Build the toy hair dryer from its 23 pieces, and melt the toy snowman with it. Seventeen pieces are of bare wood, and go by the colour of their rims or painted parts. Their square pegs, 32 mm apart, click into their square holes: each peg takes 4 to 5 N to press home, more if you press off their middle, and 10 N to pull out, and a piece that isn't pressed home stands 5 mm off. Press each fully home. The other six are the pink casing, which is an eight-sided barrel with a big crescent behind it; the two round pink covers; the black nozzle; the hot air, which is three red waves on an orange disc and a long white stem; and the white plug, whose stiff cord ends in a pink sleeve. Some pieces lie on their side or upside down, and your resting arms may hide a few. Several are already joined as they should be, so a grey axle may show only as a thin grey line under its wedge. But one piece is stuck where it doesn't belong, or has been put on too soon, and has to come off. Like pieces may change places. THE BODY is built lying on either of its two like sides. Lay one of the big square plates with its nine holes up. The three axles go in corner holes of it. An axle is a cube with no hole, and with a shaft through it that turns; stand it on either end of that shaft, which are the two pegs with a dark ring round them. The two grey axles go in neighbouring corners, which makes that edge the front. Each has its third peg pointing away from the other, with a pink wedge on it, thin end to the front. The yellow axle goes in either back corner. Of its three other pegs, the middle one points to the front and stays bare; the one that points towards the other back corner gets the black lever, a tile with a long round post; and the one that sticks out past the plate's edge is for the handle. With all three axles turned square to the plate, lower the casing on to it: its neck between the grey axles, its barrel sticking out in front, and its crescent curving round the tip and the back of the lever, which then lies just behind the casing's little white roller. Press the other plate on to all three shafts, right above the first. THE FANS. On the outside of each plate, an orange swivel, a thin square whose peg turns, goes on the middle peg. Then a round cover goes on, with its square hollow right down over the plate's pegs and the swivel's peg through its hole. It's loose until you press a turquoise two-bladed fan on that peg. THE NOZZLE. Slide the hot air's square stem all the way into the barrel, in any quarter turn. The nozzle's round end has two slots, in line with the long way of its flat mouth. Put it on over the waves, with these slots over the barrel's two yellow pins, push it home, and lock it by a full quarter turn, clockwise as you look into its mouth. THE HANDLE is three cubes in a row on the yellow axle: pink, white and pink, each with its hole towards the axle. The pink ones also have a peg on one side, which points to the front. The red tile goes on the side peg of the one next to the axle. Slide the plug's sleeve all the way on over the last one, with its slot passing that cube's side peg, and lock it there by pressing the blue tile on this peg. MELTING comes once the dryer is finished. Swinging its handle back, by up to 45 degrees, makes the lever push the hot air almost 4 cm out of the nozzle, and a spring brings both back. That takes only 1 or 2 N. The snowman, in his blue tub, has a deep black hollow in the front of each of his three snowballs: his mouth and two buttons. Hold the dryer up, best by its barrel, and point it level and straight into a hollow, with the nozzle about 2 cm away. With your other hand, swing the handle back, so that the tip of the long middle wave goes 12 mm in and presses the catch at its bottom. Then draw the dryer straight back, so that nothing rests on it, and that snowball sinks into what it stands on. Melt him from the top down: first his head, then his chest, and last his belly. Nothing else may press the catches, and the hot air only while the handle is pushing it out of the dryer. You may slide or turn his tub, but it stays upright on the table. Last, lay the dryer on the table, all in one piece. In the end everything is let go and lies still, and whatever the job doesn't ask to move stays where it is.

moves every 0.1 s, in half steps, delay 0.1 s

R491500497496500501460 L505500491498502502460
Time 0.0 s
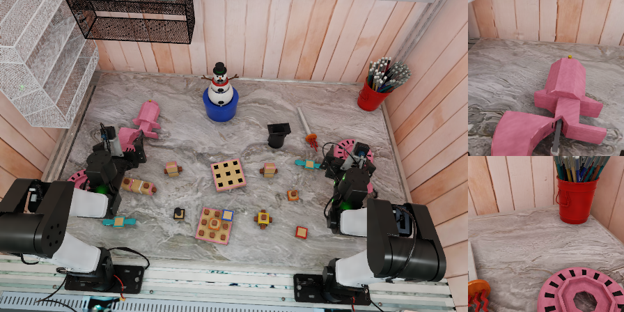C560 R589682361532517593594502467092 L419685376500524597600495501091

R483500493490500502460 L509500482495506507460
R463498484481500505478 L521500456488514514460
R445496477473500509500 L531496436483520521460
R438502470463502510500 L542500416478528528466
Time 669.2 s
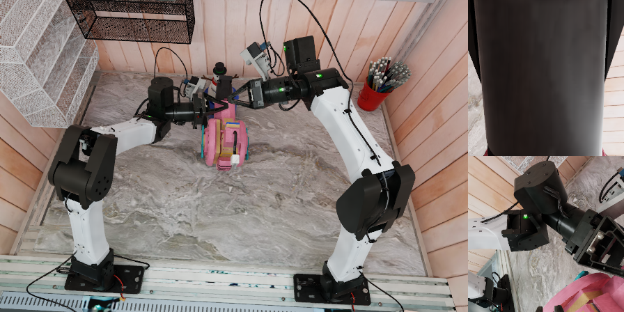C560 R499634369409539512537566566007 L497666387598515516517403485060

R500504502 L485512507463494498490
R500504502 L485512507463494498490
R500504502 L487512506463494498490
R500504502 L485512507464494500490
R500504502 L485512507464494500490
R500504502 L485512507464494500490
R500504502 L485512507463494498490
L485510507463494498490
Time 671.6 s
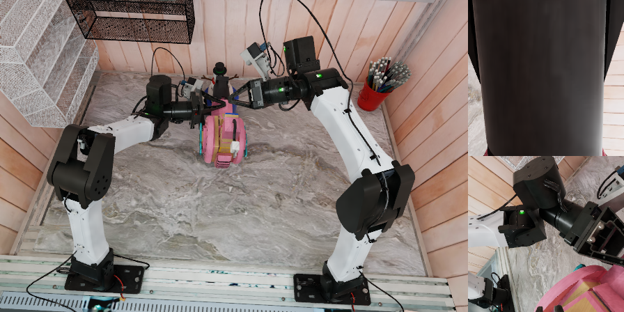C560 R499634370409539513538566565007 L495667388597517517519402495060

L501504496486500498490
L501504496486500498490
L501504496485500496490
L501504496485500496490
L501504496486500498490
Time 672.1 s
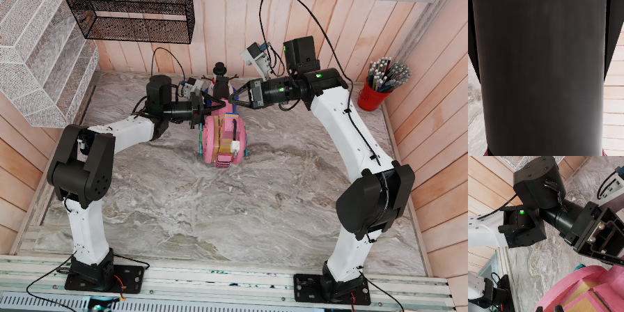C560 R499634370409539513538566565007 L495667388597518517519402495060

L501504496487500498490
L501504496487500498490
L501504496487500498490
L501504496487500498490
L501504496487500498490
L501504496487500498490
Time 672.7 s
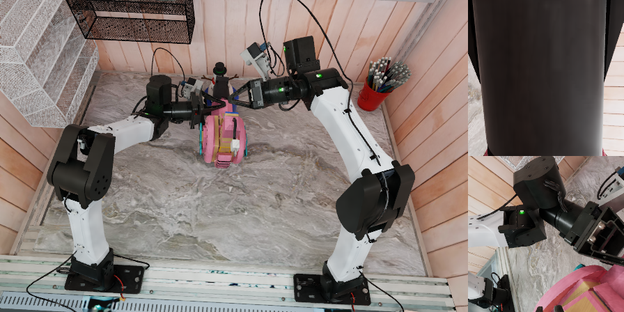C560 R499634370409539513538566565007 L495667388597518517518402497060

L502504498489500498490
L502504498494500499490
L502504498
L502504498
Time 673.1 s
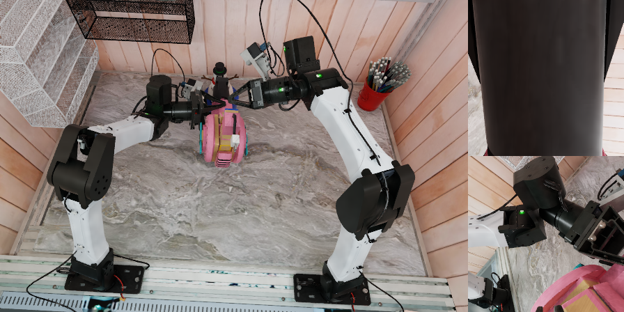C560 R499634370409539513538566565007 L495667388597517517518402500060

L502504498
L501502504496498499490
L500502510494496499490
L500502510494496499490
L500500510
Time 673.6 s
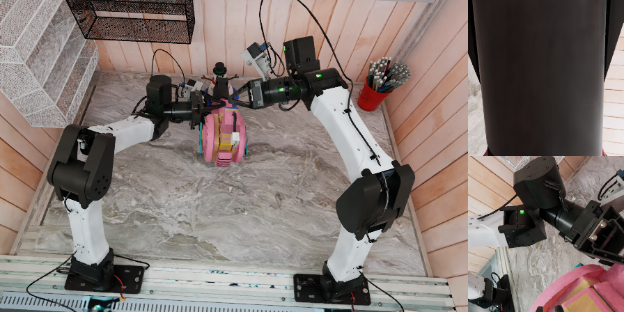C560 R499634370409539513538566565007 L495668388597518517517402503060

L499496506
L499494504504498499490
L499492504
L499492506
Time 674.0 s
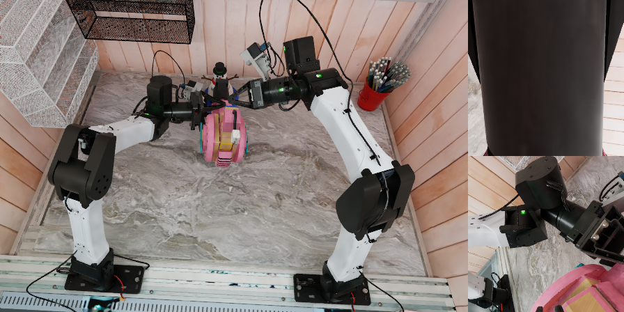C560 R499634370409539513538566565007 L495668388597518517517402504060

L499492506
L499494504
L499492506
L499492504
L499494504
L499492506
L499494506
L499494504
L499494504
L499494506
L499492506
L499496508506498501490
L498500511511498502490
L498500511511498502490
L500500510511498502490
L499498508508498501490
L499496506506498501490
L499496506506498501490
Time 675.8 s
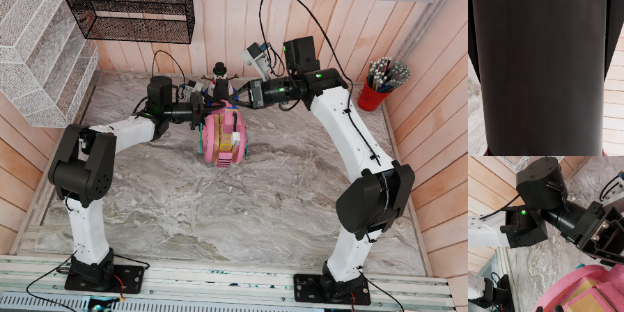C560 R499634370409539513538566565007 L495668388597518517518402503060

L499496506
L499496506506498501490
L499496506506498501490
L499496506506498501490
L499496506
L499496506
L499496506
L499496506
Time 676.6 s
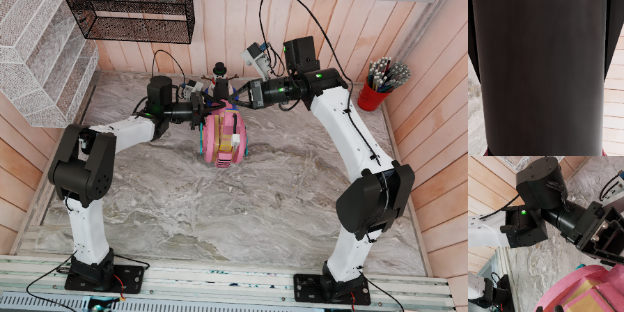C560 R499634370409539513538566565007 L495668388597518517518402501060

L499498504
hold
hold
hold
